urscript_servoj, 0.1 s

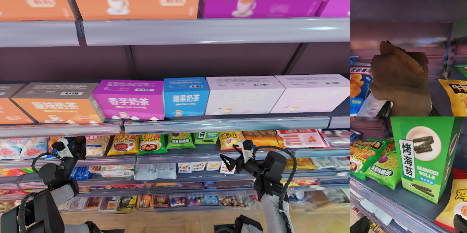R joints -25 51 33 -7 -58 -17, 289 -288 133, 79 57 -23, 56 -82 -9, 93. L joints 32 84 26 69 39 -7, 373 424 146, 98 -11 16, -12 -99 0, 40. Camera -42 -26 731, 69 -3 -73, -4 -100 0
servoj([-0.4400, 0.8922, 0.5721, -0.1290, -1.0173, -0.2934]) # right
rq_move(0) # right
servoj([0.5661, 1.4712, 0.4574, 1.2108, 0.6755, -0.1222]) # left
rq_move(147) # left

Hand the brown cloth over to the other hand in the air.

servoj([-0.4361, 0.9255, 0.5256, 0.0474, -1.1307, -0.2809]) # right
servoj([0.5647, 1.3868, 0.4434, 1.2001, 0.6359, -0.1640]) # left
rq_move(163) # left
